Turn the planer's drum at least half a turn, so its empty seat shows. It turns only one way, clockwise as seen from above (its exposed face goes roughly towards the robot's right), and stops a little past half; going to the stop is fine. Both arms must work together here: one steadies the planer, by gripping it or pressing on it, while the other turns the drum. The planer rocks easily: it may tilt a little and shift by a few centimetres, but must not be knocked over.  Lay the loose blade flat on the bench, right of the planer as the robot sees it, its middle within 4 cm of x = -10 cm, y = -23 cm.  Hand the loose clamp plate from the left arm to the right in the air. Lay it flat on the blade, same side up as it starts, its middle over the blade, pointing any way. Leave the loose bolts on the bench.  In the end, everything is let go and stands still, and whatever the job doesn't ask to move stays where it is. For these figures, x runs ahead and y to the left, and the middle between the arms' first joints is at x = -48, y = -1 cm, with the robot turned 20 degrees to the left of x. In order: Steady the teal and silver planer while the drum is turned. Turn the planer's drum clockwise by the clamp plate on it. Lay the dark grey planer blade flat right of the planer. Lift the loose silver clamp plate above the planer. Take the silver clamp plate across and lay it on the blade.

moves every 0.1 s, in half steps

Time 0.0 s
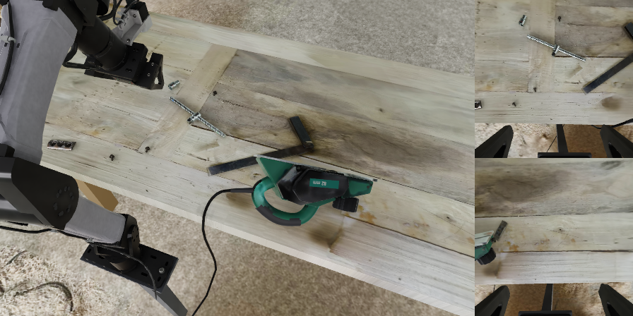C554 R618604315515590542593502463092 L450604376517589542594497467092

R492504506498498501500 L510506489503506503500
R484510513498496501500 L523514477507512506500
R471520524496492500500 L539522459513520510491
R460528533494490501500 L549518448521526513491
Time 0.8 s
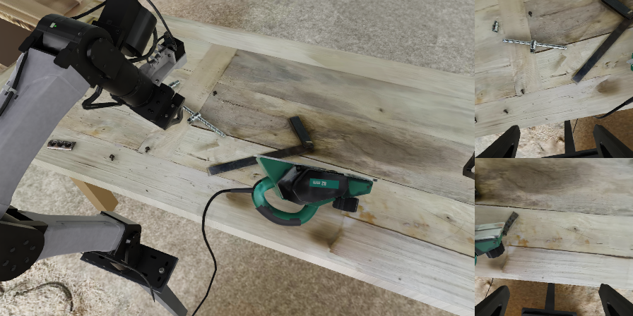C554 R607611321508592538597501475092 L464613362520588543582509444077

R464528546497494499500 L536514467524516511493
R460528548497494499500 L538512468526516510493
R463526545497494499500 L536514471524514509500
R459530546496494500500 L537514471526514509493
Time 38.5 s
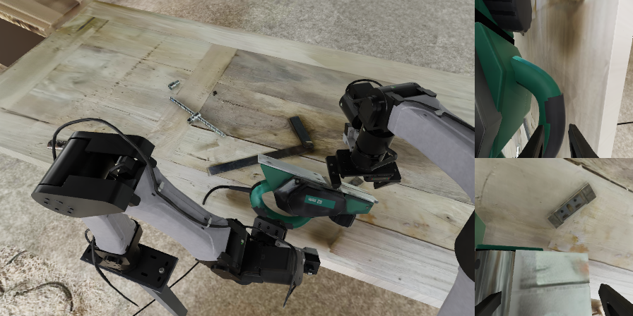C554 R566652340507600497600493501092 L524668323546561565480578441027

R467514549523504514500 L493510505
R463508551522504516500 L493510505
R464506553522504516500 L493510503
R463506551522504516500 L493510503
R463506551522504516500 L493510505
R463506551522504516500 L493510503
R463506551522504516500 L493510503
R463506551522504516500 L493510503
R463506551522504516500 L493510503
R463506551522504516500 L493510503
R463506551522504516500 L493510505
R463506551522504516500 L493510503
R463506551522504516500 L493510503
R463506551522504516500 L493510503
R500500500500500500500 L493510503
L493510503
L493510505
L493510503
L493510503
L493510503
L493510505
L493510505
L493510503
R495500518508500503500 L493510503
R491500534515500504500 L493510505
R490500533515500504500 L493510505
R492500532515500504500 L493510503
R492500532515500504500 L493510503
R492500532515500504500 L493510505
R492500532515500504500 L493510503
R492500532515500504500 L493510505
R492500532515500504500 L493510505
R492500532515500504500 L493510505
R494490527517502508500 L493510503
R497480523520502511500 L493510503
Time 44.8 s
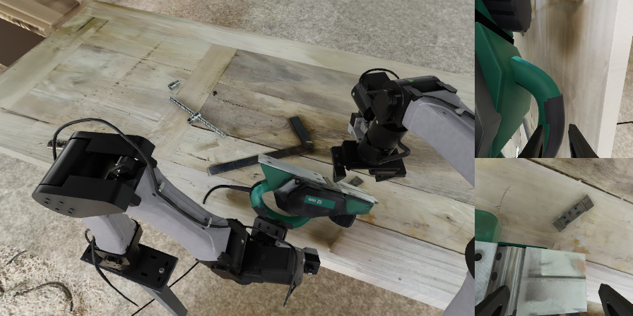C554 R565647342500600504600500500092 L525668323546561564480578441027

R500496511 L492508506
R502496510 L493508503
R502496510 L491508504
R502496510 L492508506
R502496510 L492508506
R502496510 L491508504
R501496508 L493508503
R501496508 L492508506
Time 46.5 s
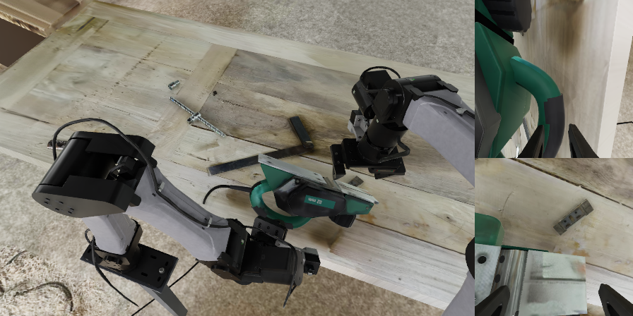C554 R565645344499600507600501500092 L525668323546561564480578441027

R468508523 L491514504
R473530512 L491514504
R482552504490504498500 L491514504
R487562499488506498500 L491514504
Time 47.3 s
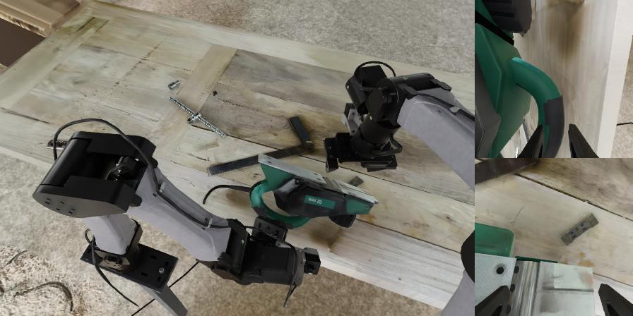C554 R562646348498599512600502500092 L525668323547561564480578440027

R491566484486504497500 L490514507
R491562484488504497500 L489514505
R492554486488502497500 L489514505
R493548488488502497500 L489514505
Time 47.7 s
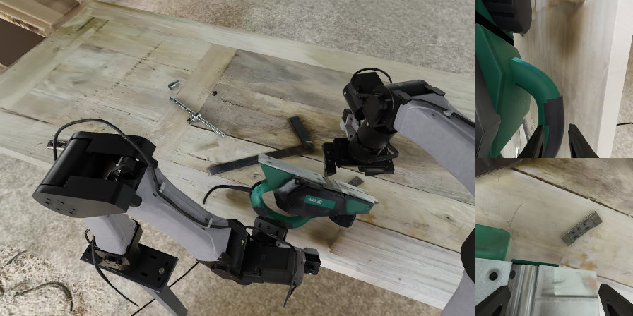C554 R561649347498599511600502500092 L525668323547561564480578440027

R493542488488504497500 L489514505
R493542488488504497500 L489514505
R492542486488504497500 L489514505
R492542486488502497500 L489514505
R494542487488502497500 L489514505
R494542487488502497500 L489514505
R494542487488502497500 L489514505
R494542485488502497500 L489514505
R494542485488502497500 L489514505
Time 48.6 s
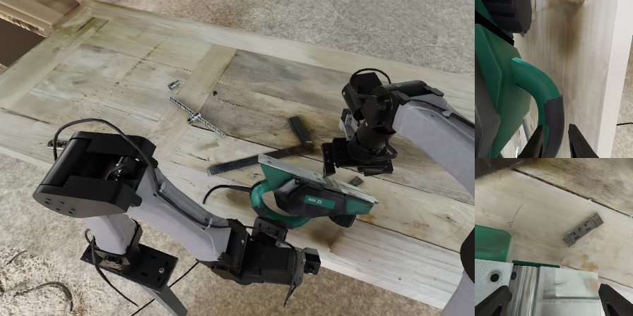C554 R561649347498599511600502500092 L525668323547561564480578440027

R494538487488504497500 L489514505
R498534490490504498500 L490514507
R498534490490504498500 L489514505
R498532490490502498500 L489514505
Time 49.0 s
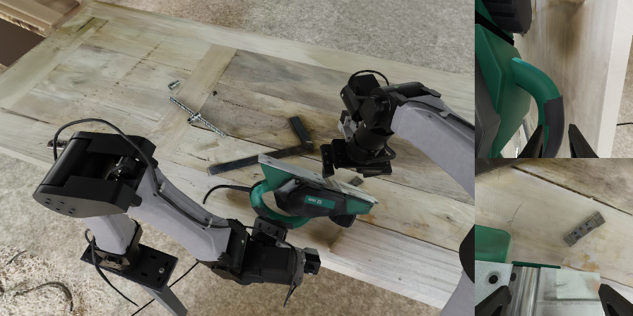C554 R561650347498599511600502500092 L525668323547561564480578440027

R497532488490502498500 L489514505
R497532488490502498500 L490514507
R497532488490502498500 L490514507
R497530488490502498500 L489514505
R498530490490502498500 L489514505
R498526490490502498500 L489514505
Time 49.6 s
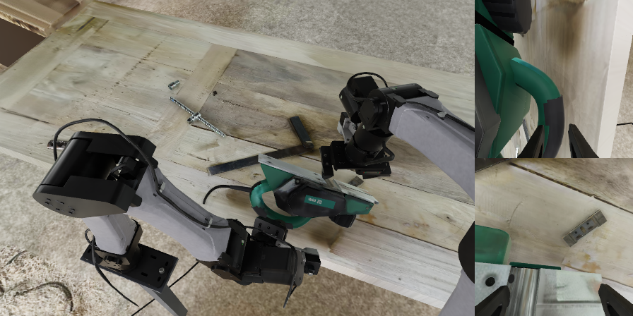C554 R561651347498600510600502500092 L525668323547561564481578440027

R499522492492502497500 L490514507
R499520492492502497500 L489514505
R499520492493502499500 L489514505
R499520492493502499500 L489514505
R499520492492502497500 L489514505
R499520492492502497500 L489514505
R499520492493502499500 L489514505
R499518492493502499500 L489514505
R497518493493502499500 L489514505
R499518492493502499500 L489514505
R499518492493502499500 L489514505
R505516491493502499500 L489514505
R513514490493502499500 L489514505
R521510489492502497500 L489514505
R526508489492502497500 L489514505
R523508488493502499500 L489514505
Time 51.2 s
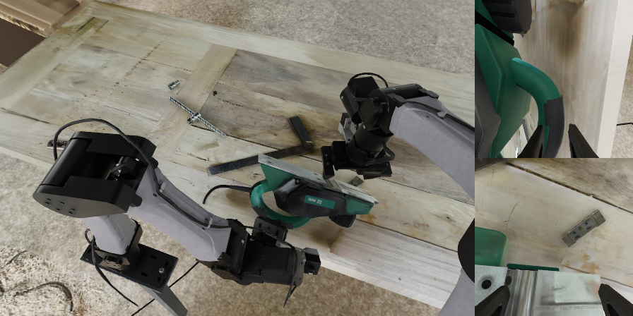C554 R562652347498600509600502499092 L525668323547561564481578440027

R518508490495500498500 L490514507
R510508489 L489514505
R508508488495498498500 L489514505
R508506488495498498500 L489514505
R508506488495498498500 L489514505
R508506488495498498500 L489514505
R508506488495498498500 L489514505
R508506488495498498500 L489514505
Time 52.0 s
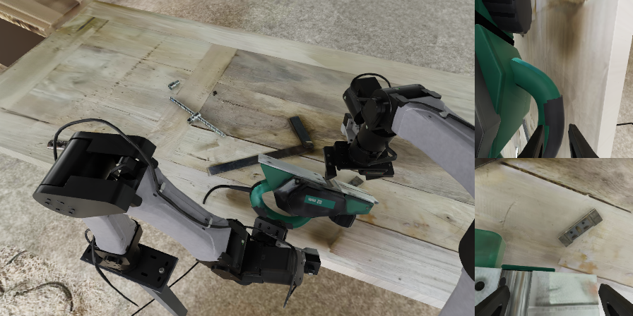C554 R563652347499600509600502498092 L525668323547561564481578440027

R507504491 L490514507
R508504492 L489514505
R507504491 L489514505
R509506490 L489514505
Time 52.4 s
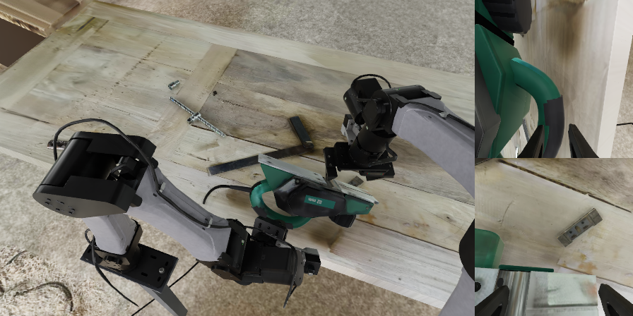C554 R563653347499600509600501499092 L525668323547561564481578440027

R508506488 L489514505
R509506485 L489514505
R509506481 L490514507
R508506479495498498500 L489514505
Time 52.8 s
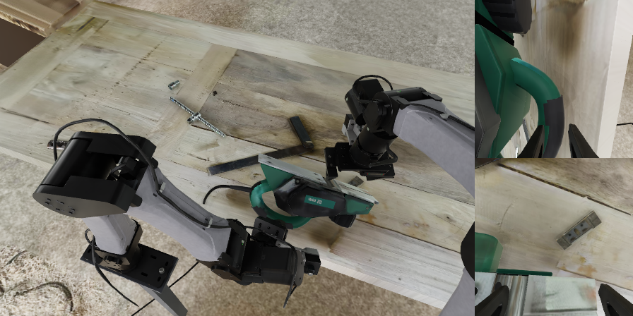C554 R564653347498599510600502498092 L525668323547561564481578440027

R507508477493498499500 L489514505
R509510476493498499500 L489514505
R509510474493498499500 L489514505
R509510474490498498500 L489514505
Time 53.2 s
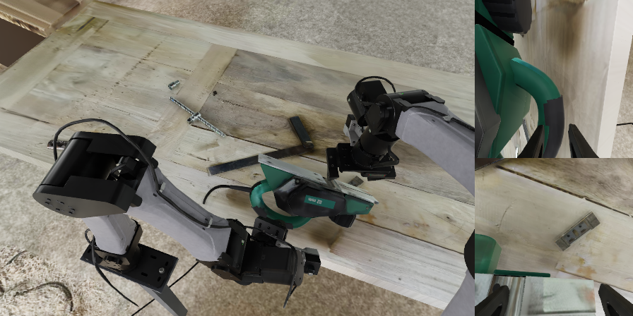C554 R564653347498599512600502498092 L525668323547561564481578440027

R510512472490498498500 L489514505
R510512472490496498500 L489514505
R511514469490498498500 L489514505
R511514469488496498500 L489514505
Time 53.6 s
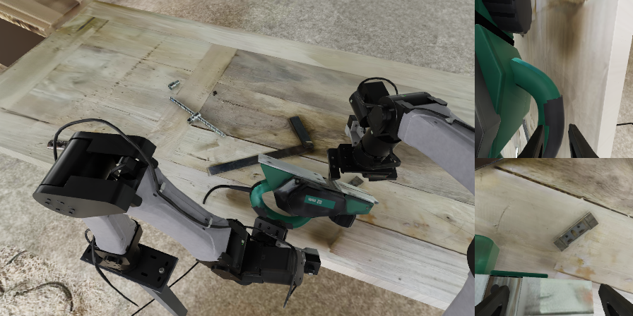C554 R565654347498599513600502498092 L525669323547561564481578440027

R512516468488496497500 L489514505
R512516467488496497500 L490514507
R512518467488496497500 L489514505
R506518465488496497500 L489514505
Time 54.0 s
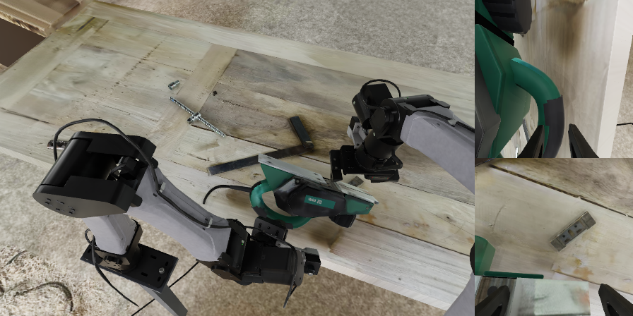C554 R567655347498599513600502497092 L525669323547561564481578440027

R500520465486496497500 L489514505
R496520465486496497500 L489514505
R494522466488496498500 L489514505
R493520468488496498500 L489514505
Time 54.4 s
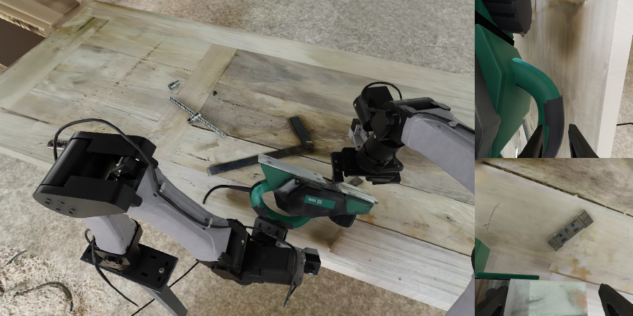C554 R568656346499599513600501497092 L525669323547561564481578440027

R493516468488496498500 L489514505
R491514469487496499500 L490514507
R491514469487496499500 L489514505
R491514469487496499500 L489514505
R492514471487496499500 L489514505
R492514471487496499500 L489514505
R494514470487496499500 L489514505
R494514470487496499500 L489514505
R494514470487496499500 L489514505
R494514470487496499500 L489514505
R494512470487496499500 L489514505
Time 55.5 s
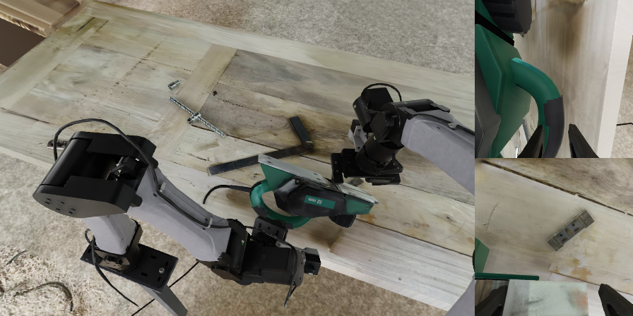C554 R567656346499599513600501497092 L525669323547561564481578440027

R494512472487498499500 L489514505
R494512472487498499500 L489514505
R494512472487498499500 L490514507
R494512472487498499500 L489514505
R494512472488498498500 L489514505
R494512472488498498500 L489514505
R495512474488498498500 L489514505
R495512474487498499500 L487514506
R494512472487498499500 L489514505
R494512472487498499500 L489514505
R494508487494498501500 L489514505
R495504502501498502500 L489514505
R495500518508500503500 L489514505
R492494532514500503500 L489514505
R494496531514500503500 L489514505
R494496531514500503500 L489514505
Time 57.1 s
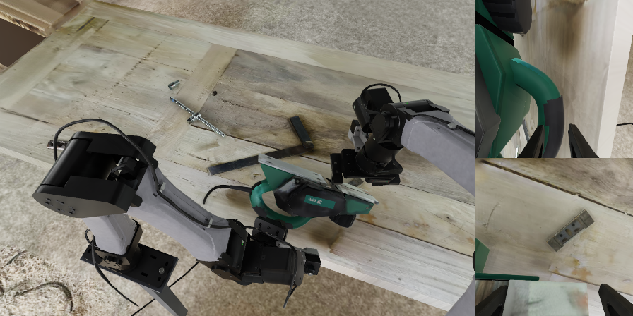C554 R567656346499599514600501497092 L525669323547561564481578440027

R493494529514500503500 L503502501499500498500
R493494529512500503500 L518490496498500490500
R492494527512500503500 L516490497498500490500
R492492527512500503500 L516490497498500490500
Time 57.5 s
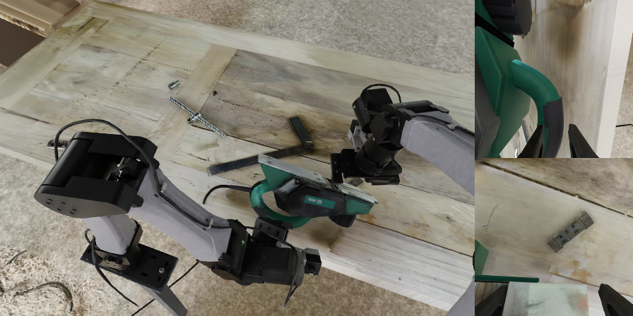C554 R567656346500599514600501497092 L525669323547561564481578440027

R492492527512500503500 L513490499499500492500
R492492527512500503500 L513490499499500492500
R492492527512500503500 L513490499499500492500
R492492527512500503500 L511490500499500492500
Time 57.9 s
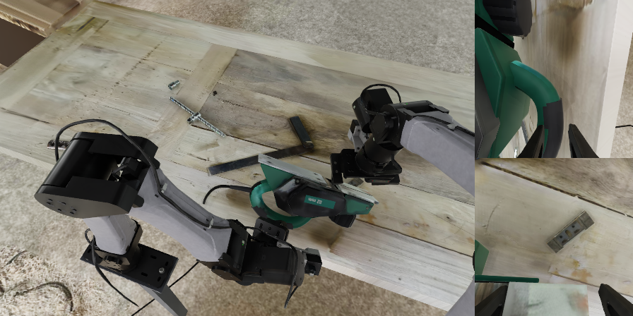C554 R567657346500599514600501497092 L526669323548561564481578440027

R493494525511500504500 L511490500499500492500
R494494522510500502500 L511490500499500492500
R495492519508500503500 L511488500499500492500
R496494517508500503500 L511488500499500494500
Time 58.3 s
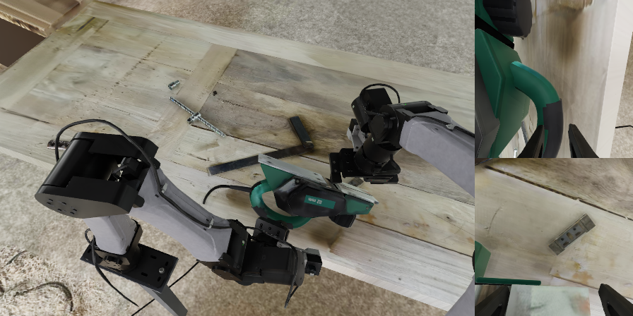C554 R567657347499599516600501498092 L526669322548561563482578440027

R498494516506500504500 L509488500499500494500
R498494516506500504500 L509488500499500494500
R498478512501500502500 L509488500499500494500
R497466508496500502500 L509490500499500494500
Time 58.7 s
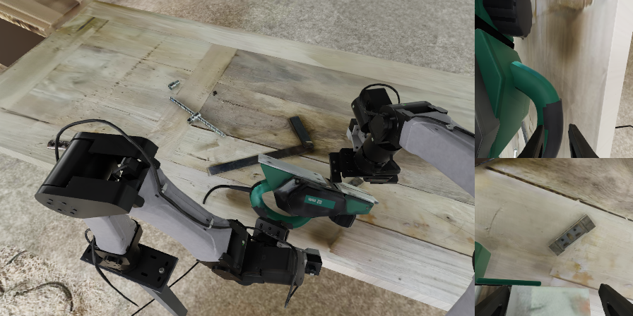C554 R567656347499599516600501498092 L526669322548561563482578440027

R497456508494500501500 L509488500499500494500
R500460511 L509490500499500494500
R504468505494502501500 L509490500499500494500
R506474499491502500500 L509490500499500494500
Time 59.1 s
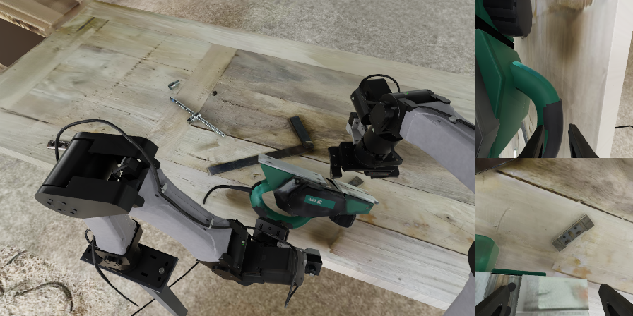C554 R566652348499599513600501499092 L526669322548561563482578440027

R504472500491502500500 L509488500499500494500
R505468502494502501500 L509488500499500494500
R505468502494502501500 L509490500501500493500
R505468502492500501500 L509490500501500493500
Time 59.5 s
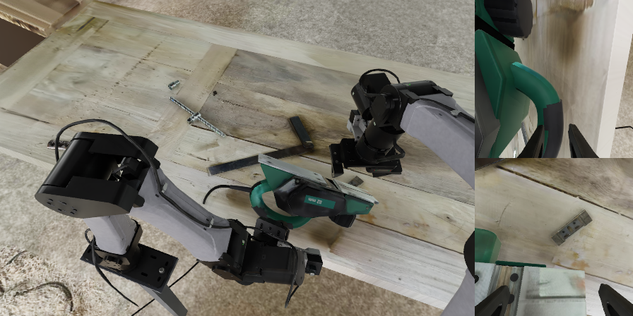C554 R566649347500600510600500499092 L526669323548561563482577439027

R504476505494502501500 L507490501501500493500
R505482502 L506490499
R507488501 L504490500
R506488504 L504492500
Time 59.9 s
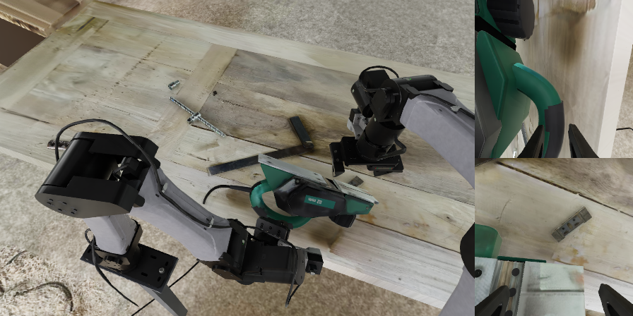C554 R566648346500600507600500499092 L527669323549560563483578439027

R506488508 L504492500
R504488509 L504492500
R504488509 L504492498
R504488509 L504492498
R504488509 L504492498
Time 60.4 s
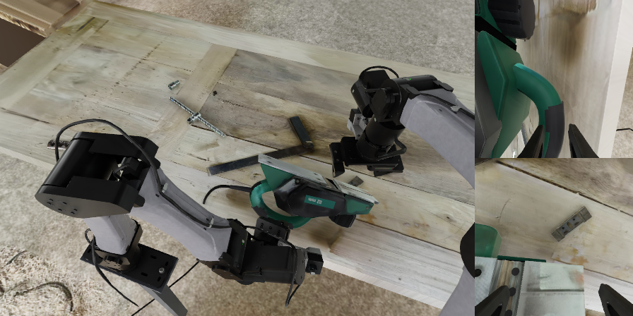C554 R566648346500600507600500499092 L527669323549560563483578439027

R504488509 L504492498
R504488509 L504492498
R504488509 L504492498
R505492507 L502492499
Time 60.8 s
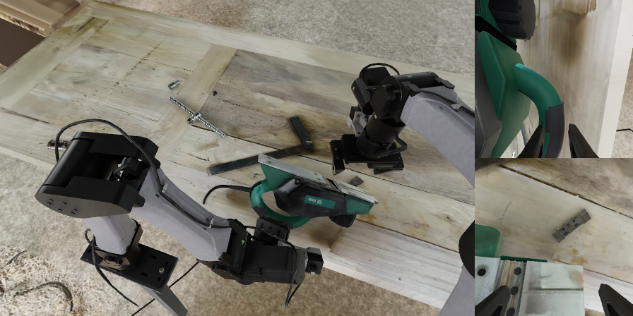C554 R566647347500600507600501499092 L527668323549560563484578439027

R506496504 L502492499
R505500502 L502492499
R503500503 L502492499
R503498503 L502492499
R505498502 L502492499
R506498504 L502492499
R506498504 L502492499
R503498503 L503492501
R503498503 L501492502
R503498503 L503492501
R509490505509502500500 L500472489
R511484506518502501500 L495452478502500499500
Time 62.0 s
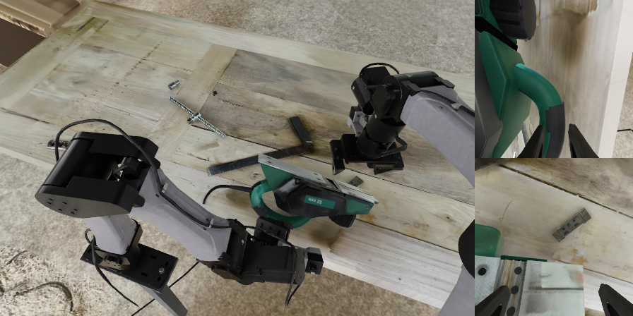C554 R566647347500600507600500499092 L527668322549560563483578440027

R511478506529502501500 L480430469
R512470508537500499500 L470414461
R512460517539500500500 L468430472
R512462527539502498500 L442452486497488503500
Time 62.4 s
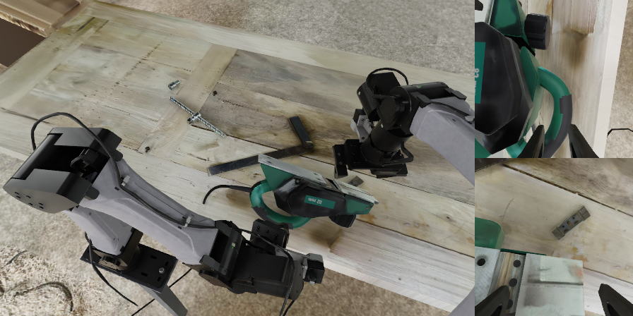C554 R566645345498599515600502500092 L524657316553558562485578439027

R514474531534504498500 L420468496496480506500
R516482528531506497500 L405468498493478505500
R520484526523512499488 L399472509492472501500
R523482527517520499488 L394478527493466499500
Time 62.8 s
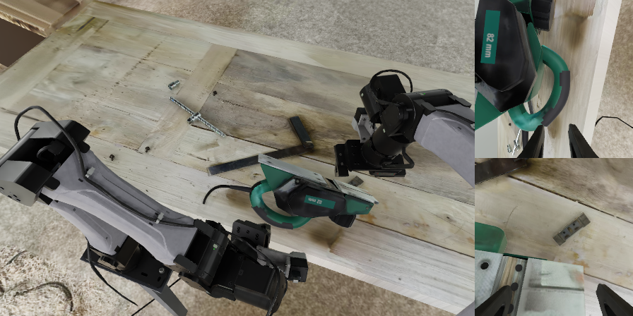C554 R566646346497598520600503499084 L514653314549561563491575434027

R523482527513524499493 L392488536494462501500
R524488529509530500490 L388496549496458502500
R524494531505534502490 L387498556497454503500
R525500526503530501494 L406496550501462502500
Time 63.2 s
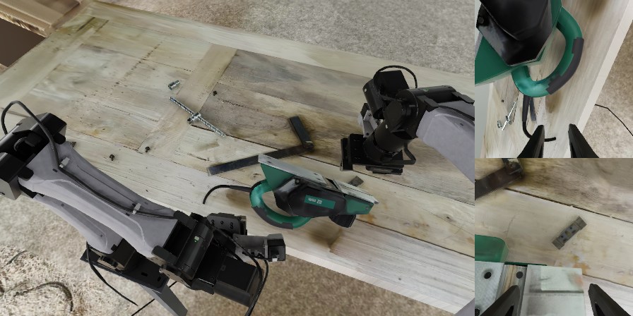C554 R567645348497598522599505489071 L502652319540563567505571430027

R526510524498532501489 L409494557500458500500
R523512523495534502489 L407494567501454497500
R523514523493538503491 L405492577501446497500
R526516519490540502500 L404492575503446497500
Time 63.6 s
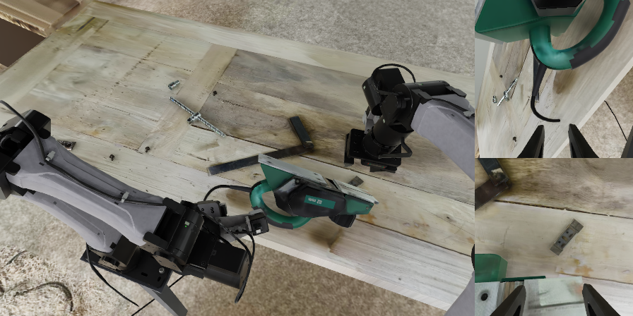C554 R569648351498598518597506476058 L492652327528564572524568431027

R526518515488542503500 L411492571503446497500
R523518514488542503500 L412494569503448497500
R523518514487542506500 L415492565503448497500
R522518510487542506500 L417492560504448498500
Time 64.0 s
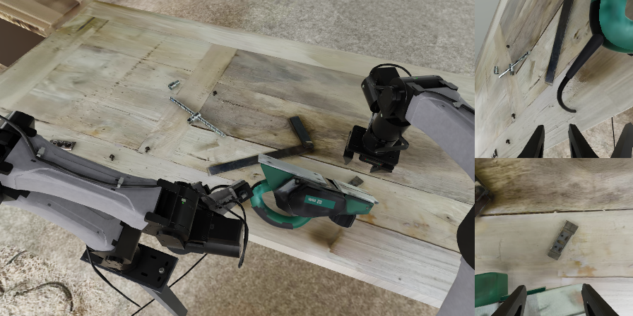C554 R571651354499599511591505460057 L482651337512564576547564439027

R522520510485540506500 L420492557504448498500
R519520509485540506500 L419494555504450498500
R517522508485540506500 L419492550504450498505
R518522507485540506500 L420492546503452497505
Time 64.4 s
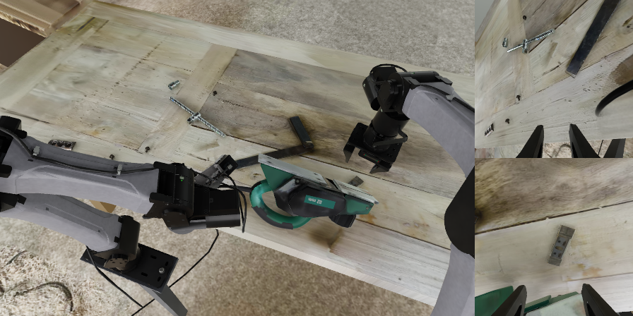C554 R573655357498600505583505445057 L473651346495564577565560454029

R518522505484540507500 L421492543503452497506
R518522505484542507500 L422492541503450497500
R517522504484542507500 L423494538503450497505
R515524500482540508500 L427494534504452494500
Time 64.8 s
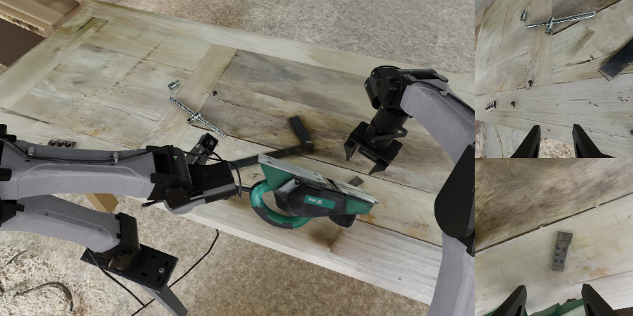C554 R575658359495600499573503431057 L463651354478564574578557474036

R513528501484536507500 L429494533504452494505
R513532499485530506500 L434492533505452491500
R511540495489522505500 L436490534508452488505
R508544494492516501500 L440490533508454488500
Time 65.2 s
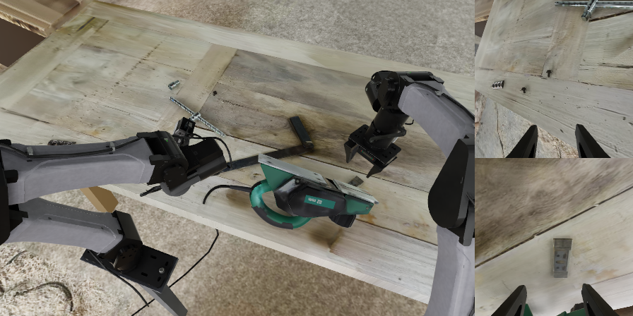C554 R576663360491599494565501424057 L452651359462564567584554496041

R507548497496512500500 L442488532510454487505
R507556497497510499500 L443486534510454487500
R508548499498508501500 L445484533511454486505
R508534503500508500500 L445482535513454485500
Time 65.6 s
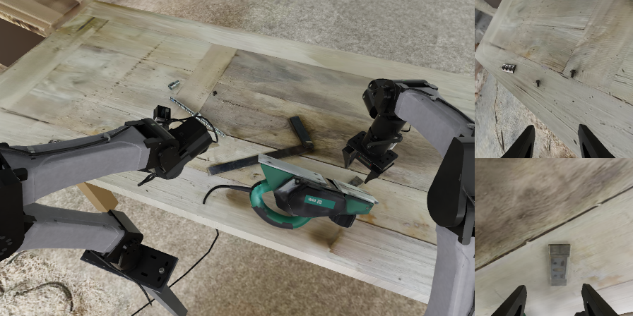C554 R576668359491599492563500423057 L441650364449564558585550520047

R507522506502506499500 L446482537513454485505
R508518503502506499500 L442482536515452485500
R509518500500506500500 L442482536515454485500
R508518499499506498500 L442482536517454484500
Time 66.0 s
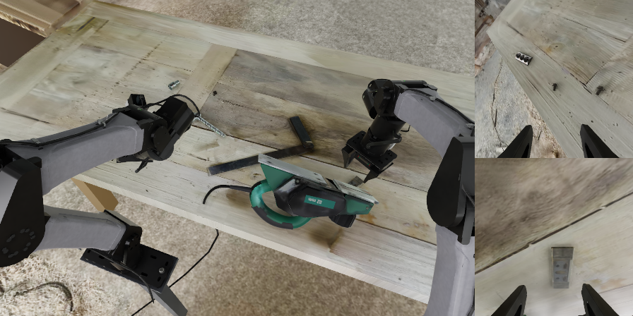C554 R576668359491599493563501423057 L430649369438563548578543544051

R508516499499506498500 L440482537517456484506
R508516499499506498500 L441484539517456484506
R508516499499506498500 L436484539520456485506
R508516499499506498500 L437486541521456484500
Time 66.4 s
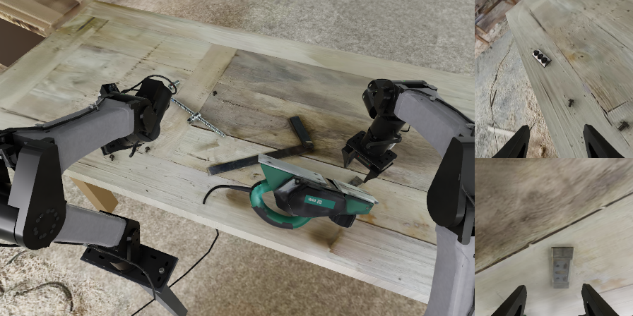C554 R576668359491599493563501422057 L418647373430562536566536566058

R508516499499506498500 L433488542523456483505
R508514499499506498500 L430490546523458483500
R509510500 L455492537520472485500
R507506501 L456496539520472487500
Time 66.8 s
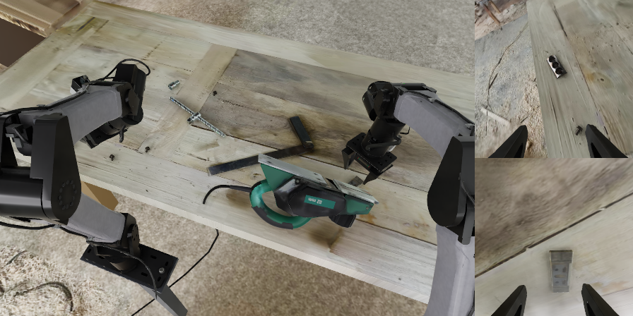C554 R577669359491599493562500421057 L406646377426562526552527581062

R504504500 L449498542520470487500
R504504498 L455498537519474488500
R504504498 L446502537521472489500
R504504498 L445504539523474488500
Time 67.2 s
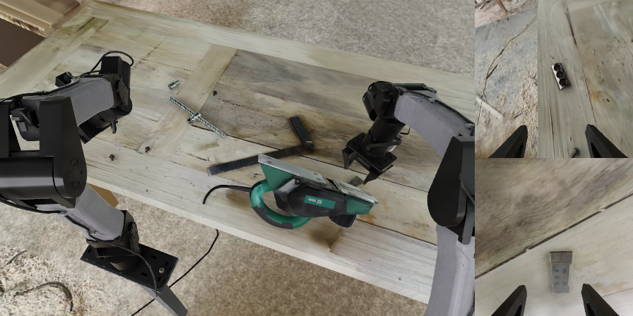C554 R577670359491599493561501421057 L398646381424563520540520590062

R504504498 L446506541521474489500
R504504498 L439514544523474488500
R504504498 L439520546524474490500
R504502498 L440524543524476490500
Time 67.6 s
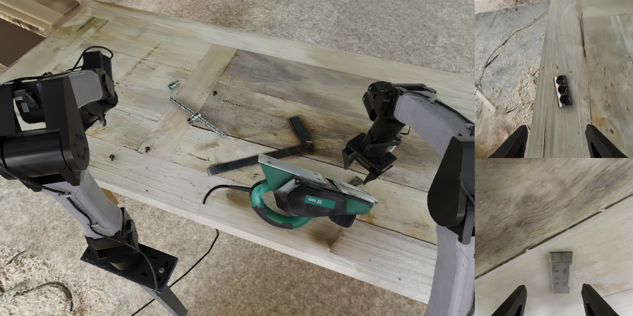C554 R577670359491599493561501421057 L387649385424563513526512596062

R504502498 L443536544522478490500
R504502498 L451542543522480490500
R504502498 L461538541520484491500
R504502498 L475542533516490493500
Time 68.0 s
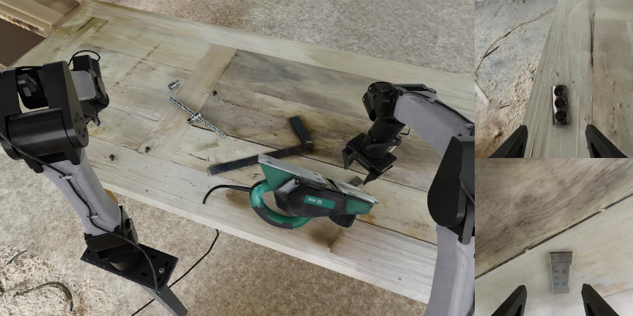C554 R577670359491599493561500421057 L379656389424564509517506598062

L486538528515494495500
L493538523513496494500
L496540515508498494500
L498542505506498493500
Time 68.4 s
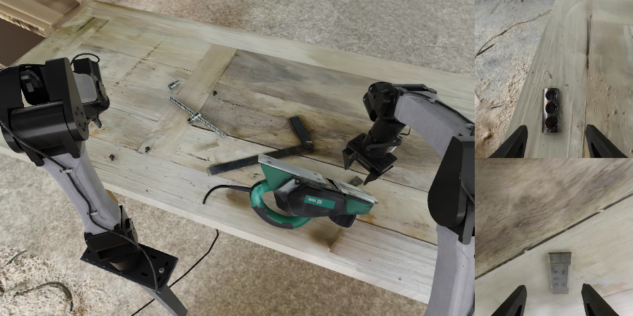C554 R577670359491599493561500421057 L378660392423563511515501599062

L503542501502498495500
L504540500501500493500
L504538500501500493500
L506538499499500494500
